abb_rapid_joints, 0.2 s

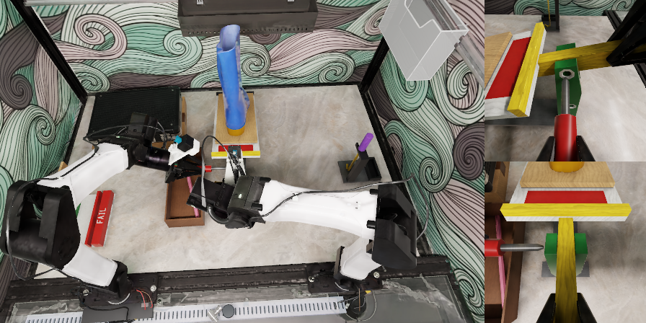R joints 70 92 73 -53 43 64, 222 -22 184, 72 -2 -69, -3 -100 0, 16. L joints -16 92 59 -34 59 62, 280 75 165, -3 -89 -46, -100 2 2, 18. Camera -124 -23 853, 52 -2 -85, -5 -100 -1
T_ROB_R: MoveAbsJ [69.5,91.9,73.3,-53.4,42.6,63.8], vmax, fine, tool0;
T_ROB_R: g_MoveTo 16.0;
T_ROB_L: MoveAbsJ [-16.5,91.6,59.0,-34.1,58.9,61.6], vmax, fine, tool0;
T_ROB_L: g_MoveTo 17.7;

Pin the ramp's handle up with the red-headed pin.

T_ROB_R: g_MoveTo 0.0;
T_ROB_L: MoveAbsJ [-17.0,91.1,59.0,-33.7,58.6,60.8], vmax, fine, tool0;
T_ROB_L: g_MoveTo 0.0;
